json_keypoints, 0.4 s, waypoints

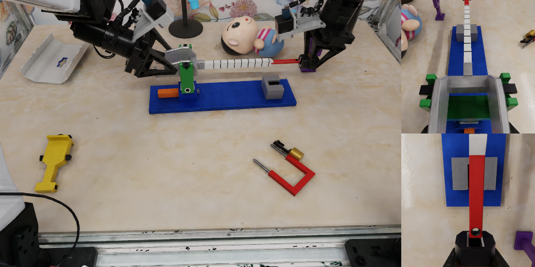R 405 -225 105, -1 17 -99, 100 4 -1, 32. L 393 92 116, 4 -86 -51, -100 -4 0, 56. Camera -111 36 481, 63 -1 -77, -2 -100 -1
{"right": {"points": [406.5, -245.0, 223.5, 379.2, -225.6, 105.4, 431.0, -223.6, 105.1]}, "left": {"points": [388.6, 195.2, 176.7, 355.1, 90.3, 115.8, 430.9, 93.3, 116.1]}}

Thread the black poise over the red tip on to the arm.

{"right": {"points": [405.4, -235.8, 225.6, 386.2, -216.1, 107.4, 423.3, -214.6, 107.4]}, "left": {"points": [388.3, 195.3, 176.6, 362.4, 90.6, 115.8, 423.4, 93.1, 116.1]}}
